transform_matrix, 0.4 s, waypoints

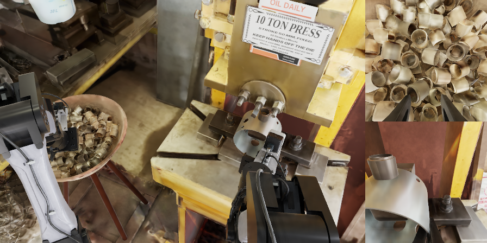R 423 -90 126, 100 -5 -8, -5 -100 1, 4. L 293 498 -48, 44 29 -85, 57 -82 2, 42. Camera -87 -100 757, 59 30 -76, 45 -89 0
right matrix: 0.078 -0.047 0.996 0.423 0.006 -0.999 -0.048 -0.090 0.997 0.009 -0.077 0.126; gripper: 0.004
left matrix: 0.690 0.571 0.445 0.293 0.495 -0.820 0.285 0.498 0.528 0.023 -0.849 -0.048; gripper: 0.042

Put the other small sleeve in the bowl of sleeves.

right matrix: 0.088 -0.047 0.995 0.424 0.014 -0.999 -0.049 -0.090 0.996 0.019 -0.088 0.146; gripper: 0.000
left matrix: 0.708 0.392 0.587 0.289 0.338 -0.918 0.206 0.435 0.620 0.052 -0.783 0.063; gripper: 0.043
